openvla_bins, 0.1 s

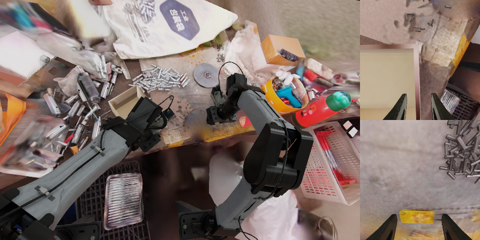R 150 1 773, -20 32 93, 96 -12 25, 62. L -106 49 645, 11 9 99, 62 77 -14, 35. Camera 700, 20 -32 -93

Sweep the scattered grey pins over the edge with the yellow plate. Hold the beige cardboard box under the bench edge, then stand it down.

128 128 128 128 128 128 170 128 128 128 128 128 128 94
